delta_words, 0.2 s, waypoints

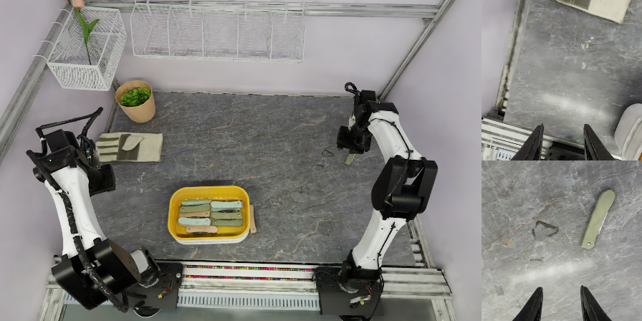R 384 823 502, 2 99 12, 96 1 -29, 39. L -377 744 319, -7 97 23, 96 0 29, 40. Camera 936, 2 88 48, 100 -2 0

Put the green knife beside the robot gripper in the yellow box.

R right 54 down 24 away 27 tipnear 1 cw 14 open 1 L tipaway 0 close 1
